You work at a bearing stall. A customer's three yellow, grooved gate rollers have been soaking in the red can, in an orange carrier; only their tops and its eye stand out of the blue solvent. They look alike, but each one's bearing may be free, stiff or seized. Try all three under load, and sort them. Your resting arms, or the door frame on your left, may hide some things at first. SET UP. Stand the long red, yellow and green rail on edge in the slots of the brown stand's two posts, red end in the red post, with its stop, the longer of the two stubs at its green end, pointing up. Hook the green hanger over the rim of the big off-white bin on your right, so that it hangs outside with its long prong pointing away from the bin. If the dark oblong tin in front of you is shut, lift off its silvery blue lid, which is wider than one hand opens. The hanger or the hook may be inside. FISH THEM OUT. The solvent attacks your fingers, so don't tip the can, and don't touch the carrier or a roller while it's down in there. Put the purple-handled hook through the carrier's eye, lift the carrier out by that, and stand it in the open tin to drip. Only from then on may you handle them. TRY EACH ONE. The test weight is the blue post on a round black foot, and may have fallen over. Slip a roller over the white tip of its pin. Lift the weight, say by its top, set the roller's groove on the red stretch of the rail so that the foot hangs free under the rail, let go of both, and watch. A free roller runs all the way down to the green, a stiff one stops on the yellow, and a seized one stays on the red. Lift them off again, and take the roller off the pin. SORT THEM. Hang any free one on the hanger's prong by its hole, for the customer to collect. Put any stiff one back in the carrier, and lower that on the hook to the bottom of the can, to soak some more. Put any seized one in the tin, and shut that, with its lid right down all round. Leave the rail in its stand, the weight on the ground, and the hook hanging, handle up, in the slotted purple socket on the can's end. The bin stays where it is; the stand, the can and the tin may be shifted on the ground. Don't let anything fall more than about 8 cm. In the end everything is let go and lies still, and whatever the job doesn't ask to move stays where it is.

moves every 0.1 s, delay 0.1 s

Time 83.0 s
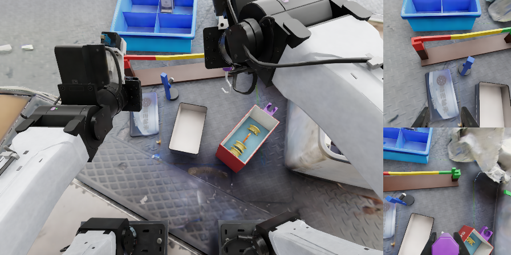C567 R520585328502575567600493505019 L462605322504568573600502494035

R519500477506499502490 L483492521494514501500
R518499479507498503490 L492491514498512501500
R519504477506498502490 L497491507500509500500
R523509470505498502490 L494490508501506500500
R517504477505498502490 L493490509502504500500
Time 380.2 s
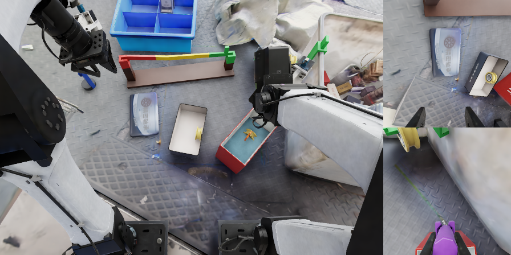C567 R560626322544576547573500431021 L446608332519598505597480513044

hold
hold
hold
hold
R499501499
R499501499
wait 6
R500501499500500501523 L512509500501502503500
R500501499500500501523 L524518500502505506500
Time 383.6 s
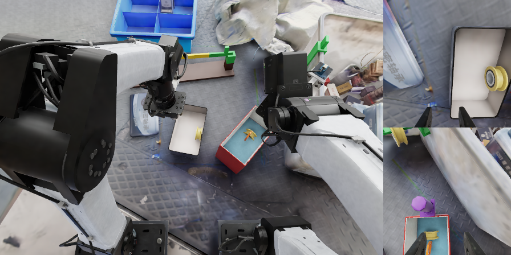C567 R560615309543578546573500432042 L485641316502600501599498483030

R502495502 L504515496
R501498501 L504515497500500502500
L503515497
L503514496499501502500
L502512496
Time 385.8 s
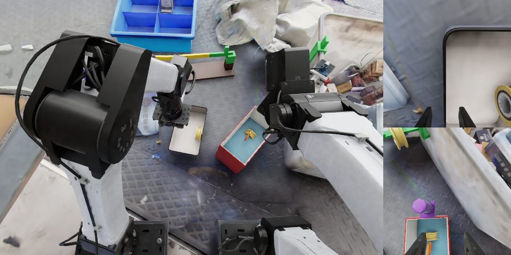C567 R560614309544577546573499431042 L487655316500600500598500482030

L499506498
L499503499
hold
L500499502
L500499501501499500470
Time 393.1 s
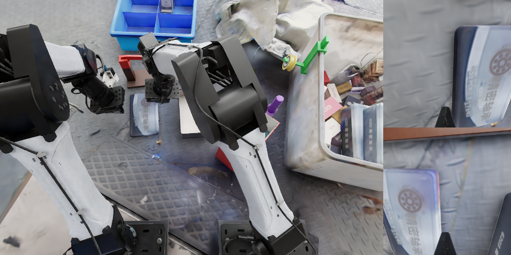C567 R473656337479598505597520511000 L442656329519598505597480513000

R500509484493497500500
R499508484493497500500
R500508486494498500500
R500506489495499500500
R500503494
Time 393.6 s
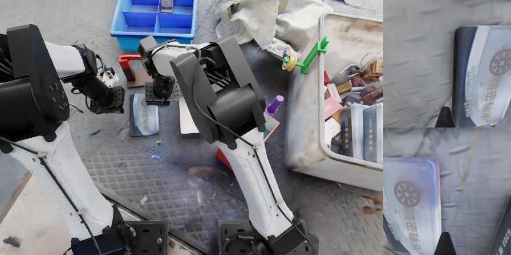C567 R473658334479598500597521512000 L442656329519598505597480513000

R501501497
hold
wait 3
R500510501 L502509500
R500519500 L504518500500500499500
R500520501 L503520499
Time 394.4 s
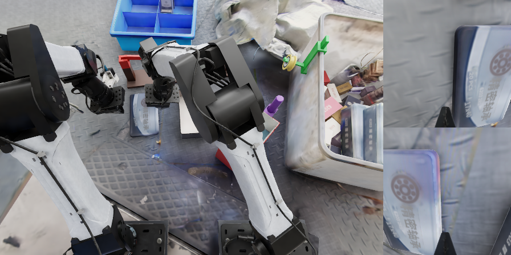C567 R473660332479598498597521512000 L442658329519598505597480513000

R500517501 L503516499
R499512501 L502511500
R499510502 L502510499
R499508501 L503509498
R500507500 L503507497
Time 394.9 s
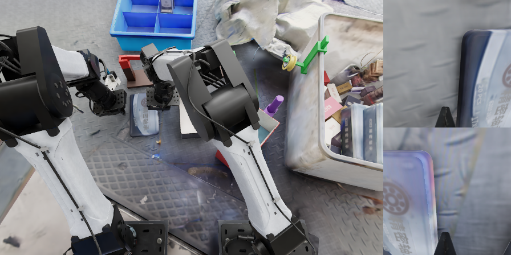C567 R473664333479598498597521512000 L441662329519598505597480513000

R501505499 L503505496
R500504500 L504504496
R500504499 L504504496
R500504500 L504504495
R500503499 L504503496
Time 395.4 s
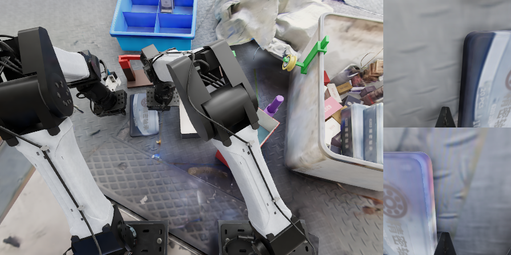C567 R473665333479598498597521512000 L441663329519598506597480513000

R500502499 L503502498
R492500499500500502500 L510499501501500498500
R483498500500500504500 L517498502501500496500
R478497499500500506500 L521497502501500494500
R475496498499500507500 L523496503501499493500
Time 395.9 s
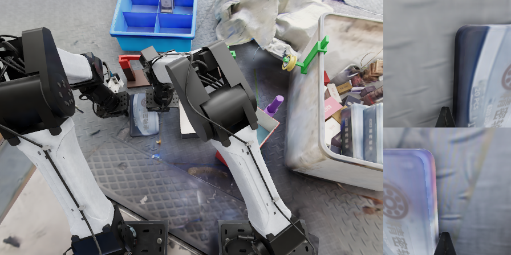C567 R472666332478598498597522512000 L444664329521598505597478513000

R478496499499500507500 L519496502501499493500
R479497498499500506500 L519496502501500494500
R479497498499499507500 L519496501501501494500
R480497498500499507500 L519496501501502494500
R479497498500498507500 L519496501501502493500
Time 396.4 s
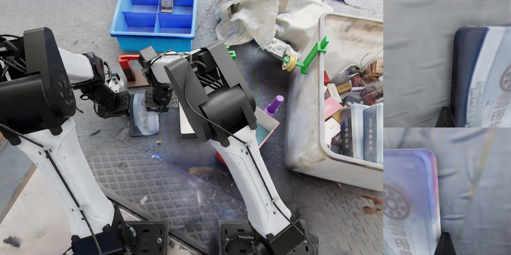C567 R472666332478598498597522510000 L444664329521598506596478515000

R479497498500498507500 L519496501501502493500
R480477497500498507500 L519480500502502494500
R480459497501498508500 L519463500503502494500
R484447496501499508500 L521451499502502494500
R485435498502499509500 L522441501503502494500
R494433500503499510500 L528444499502502496500
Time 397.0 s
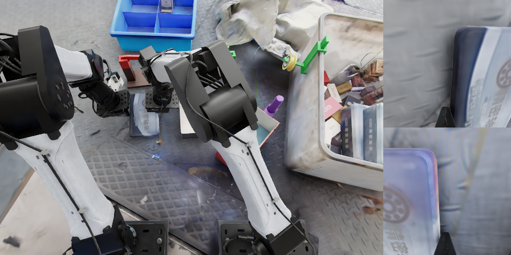C567 R473661330480598495597520509000 L446656327521598505597478514000

R504437501502498510500 L536452497500502497500
R514450501502498512500 L548463499500502498500
R519461502504498514500 L554472501501502499500
R508468502504497514500 L544479501
R505469503506496515500 L542481501503499499500
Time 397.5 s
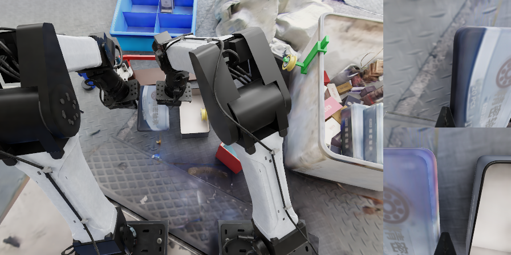C567 R487652329479598495598521505000 L459647328519598504598481510000

R504467505507495516500 L541479502504498500500
R500467504507496516500 L538479502504499499500
R506466507507496516500 L543477504505500499500
R508467507508496517500 L545478504505499499500
R504469506508496517500 L540479503505499499500
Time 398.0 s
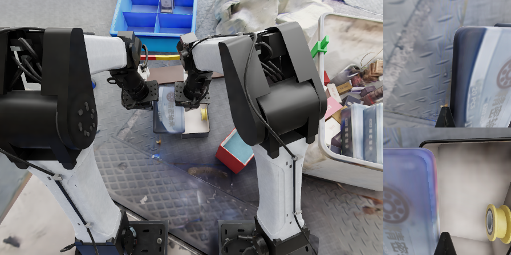C567 R497651327476597495597524505000 L470645326515599503598485511000

R507469505507496516500 L544477505506499498500
R508468505508495516500 L545474508506499498500
R504469505508495516500 L541474509506499498500
R505471504507496515500 L542476508506500498500
R502472505507496515500 L539478507505499498500
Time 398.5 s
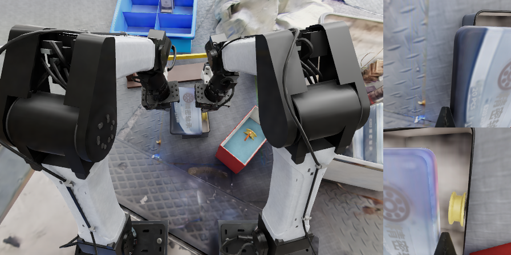C567 R510649326472596496596529504000 L483643325510599503599490509000

R500474504506496515500 L537481505504499497500
R497474505506496514500 L534482506504499496500
R490479506506496514500 L528488508504499495500
R485483505505496513500 L522492509504500495500
R482485505505496512500 L520496509504500495500
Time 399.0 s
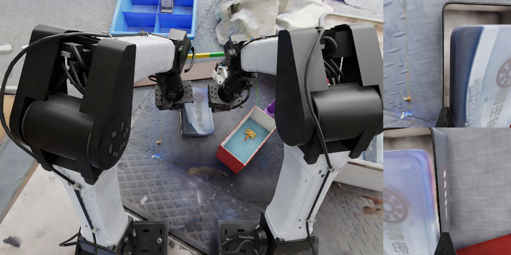C567 R518649326468595498595532505000 L491642324508600503599492511000

R482487505505497512500 L519498509504501495500
R482489505504498512500 L520500509504501495500
R482491505503498512500 L521501509505502494500
R482492505503498512500 L521502509505502494500
R481493504502498512500 L520501508504502494500
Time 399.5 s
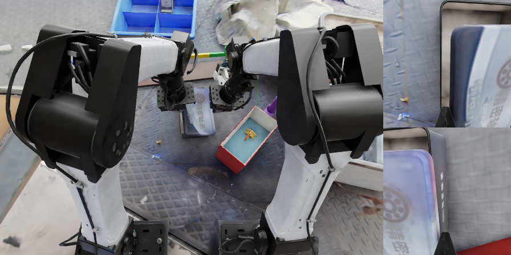C567 R519650327468595500595532506000 L492643324507600503599493511000

R481492502502498512500 L519500507504502494500
R480491501501497512500 L519498506503502494500
R479490502501497512500 L518497506504502494500
R479489502501498512500 L518496506504502494500
R479489502501498512500 L518496506504502494500
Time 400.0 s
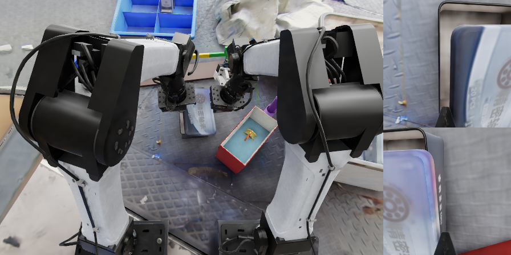C567 R519651327468595500594532507000 L492644324507600503599493512000

R480488502501498511500 L518495506503502494500
R479488502501498511500 L517495506503502494500
R479488501501498511500 L517495506503502494500
R477492502501498512500 L517499507503503494500
R476496503501498512500 L517503508503503494500
R476499503501499512500 L517507509503503494500
R475501503501499512500 L516508509503504493500
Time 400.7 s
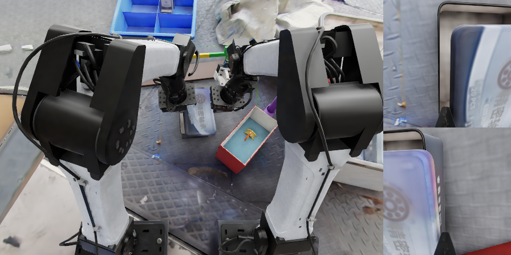C567 R519652327468595500594532507000 L492646324506600504599493512000

R476497503501499512500 L516504509504504493500
R476494503501499512500 L517499509504503493500
R475493501500499512500 L517499508503504492500
R474494499499500513500 L516500506502504492500
R480497499499499506500 L511499506502504491500
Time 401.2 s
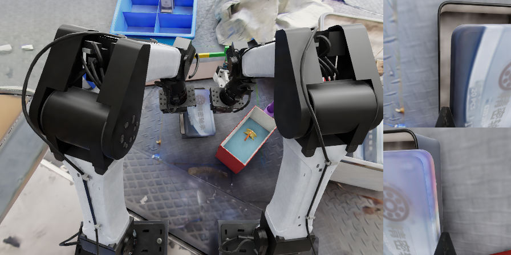C567 R519655328468595501594532507000 L492649325506600504599494511000

R485499500499498499500 L506495506503503489500
R488500499499498493500 L503490506503503488500
R493502500499498488500 L501485508504502488500
R491499501499499491500 L499482509505502489500
R488497502499501495500 L497481509506502490500
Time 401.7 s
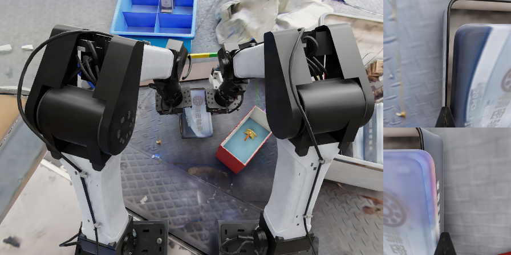C567 R517656327475597500596525509000 L490650324511599502599489511000

R490496501 L495481508506502491500
R493496501 L493481508506502492500
R495496501 L492482507505502493500
R497496501 L489483506504502494500
R505485505501501500500 L486466504504502496500
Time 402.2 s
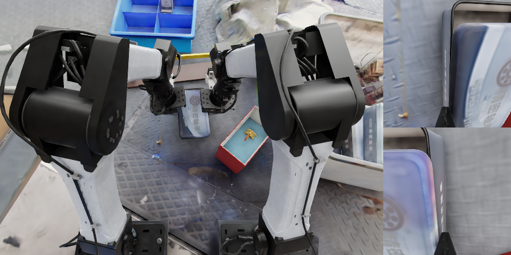C567 R515656327478598499597522509000 L488649324521598503597479510000

R514475508502500501500 L482448502504501498500
R511472494501502498500 L472443505504501500500
R504469480501504496500 L464445509503501502500
R499470474501504494500 L463459509
R494477467501507492500 L461467506498501503500
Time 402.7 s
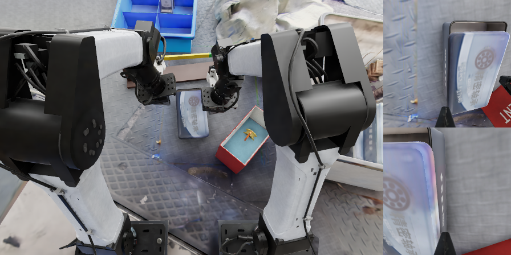C567 R515651325478598498597522507000 L482636328524597507596475509000

R492486464503510490500 L461469504496502503500
R496492468503511490500 L465471504497502503500
R496492472505511490500 L466475504497501503500
R496490477506512490500 L469478500496501504500
R496490471506513489500 L468476502496501504500
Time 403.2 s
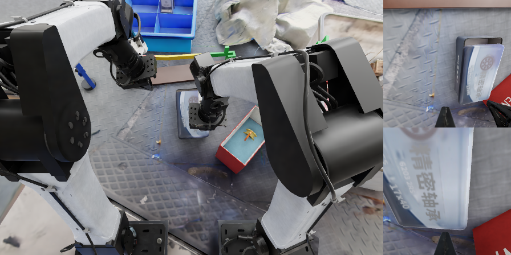C567 R508648307487599497599513500000 L470625333523597507597476510000

R498490480506511491500 L473480501497501504500
R498501483505511491500 L478487504497501504500
R498512484503511490500 L484495506497501504500
R503512488503510491500 L487498505497501504500
R503519501502507494500 L487498502498501504500
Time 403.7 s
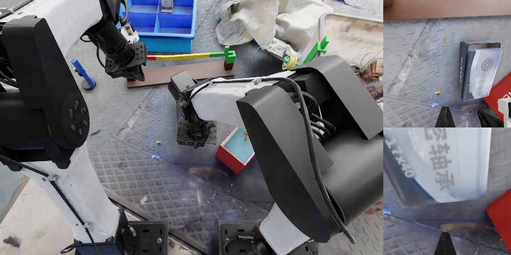C567 R502649296496600498600504493000 L466621338523597506597476509000

R505524515503506496500 L487496500498500504500
R508520513503505496500 L487494500499500504500
R509509509505503497500 L487495500499500504500
R508498509506502498500 L487496498499500504500
R509496507506502498500 L487496498499500504500
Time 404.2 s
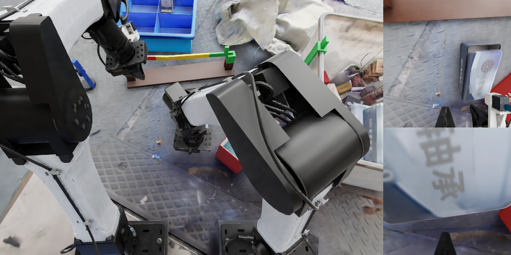C567 R502656295498600496599502490000 L466621338523597506597476509000

R509495507505502498500 L487496498499500504500
R509495507505502497500 L487496498499500504500
R509494514505502497500 L488497499499500503500
R508494521504502497500 L491499499
R506494526504501498500 L496500499
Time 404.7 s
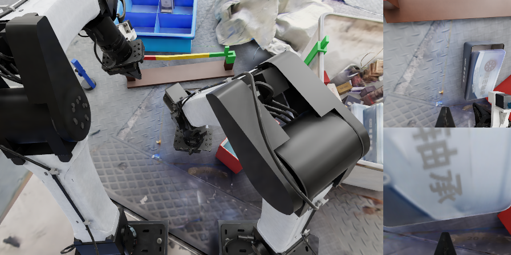C567 R502657296498600497599502489000 L463620338521598505597479509000

R504495528503501498500
R506499522501500497500
R507502518500499496500
R508501512500499496500
R508501508500499497500
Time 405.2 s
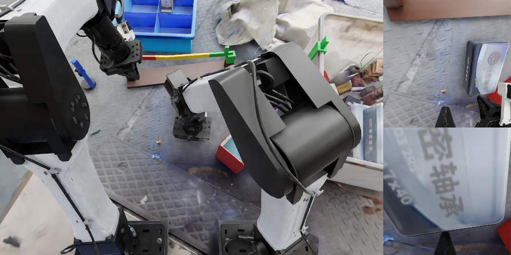C567 R501655305497600500599503487000 L462620337520598504597480509000

R508500505501499497500
R508501504501499497500
R508501504501500497500
R508501504501500497500
R507491495
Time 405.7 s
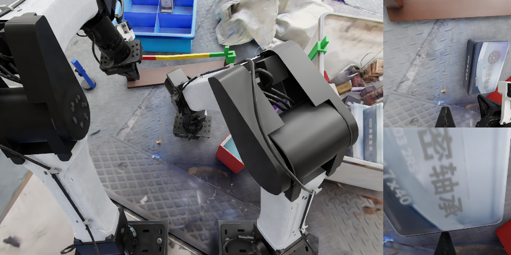C567 R501655306497600500599503488000 L462620337520598504597480509000

R505482485
R505470493501500499500
R505459505503500501500
R503464511503500502500
R500481522501500501500
